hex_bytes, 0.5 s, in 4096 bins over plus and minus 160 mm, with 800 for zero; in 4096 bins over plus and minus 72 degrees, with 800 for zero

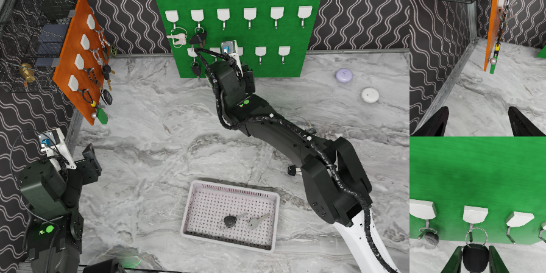R 12 709 573, 14 36 92, 98 -17 -9, 29. L -380 651 308, -22 44 87, 97 0 24, 67. Camera 868, -10 89 45, 99 11 0

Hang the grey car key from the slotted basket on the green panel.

7E87F480E800800800B7C80080080080080080040E
